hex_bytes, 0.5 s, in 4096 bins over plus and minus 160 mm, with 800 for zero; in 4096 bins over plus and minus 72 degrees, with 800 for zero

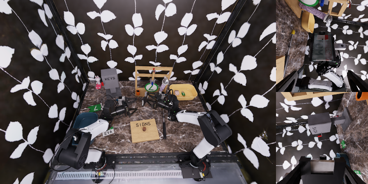R 84 667 509, -83 7 55, -2 99 -16, 69. L -8 656 436, 90 8 43, 1 -98 17, 93. Camera 873, 1 77 64, 100 -1 0

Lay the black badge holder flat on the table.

8008008008008007FB6558078008307FE7F6806003
